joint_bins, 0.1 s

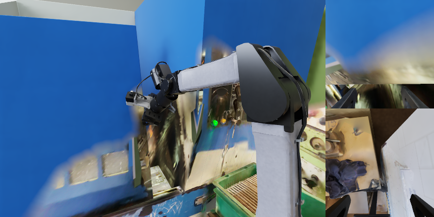R joints -13 76 99 -85 -5 -11, 271 -353 327, 48 -1 -88, 0 -100 2, 92. L joints 109 101 87 -24 -3 -57, -177 795 237, -31 72 -62, 34 69 63, 69. Camera -262 179 450, 23 93 -28, 97 -24 0

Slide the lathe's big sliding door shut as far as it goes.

128 128 128 128 128 128 255 128 128 128 128 128 128 194
